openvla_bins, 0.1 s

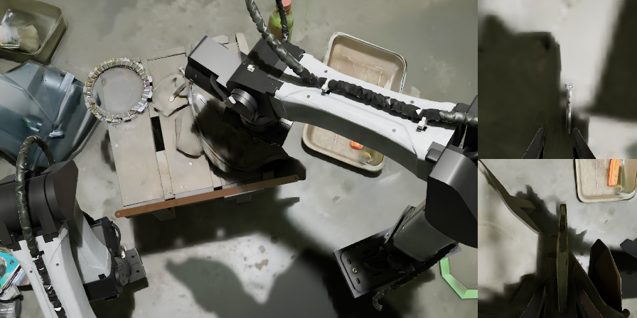R 37 -58 749, 7 11 99, 91 40 -11, 29. L -255 242 1001, -8 14 99, 93 -35 13, 30. Camera 1054, 0 -26 -97

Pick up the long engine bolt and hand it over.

128 128 128 128 128 128 78 128 129 130 128 129 128 82
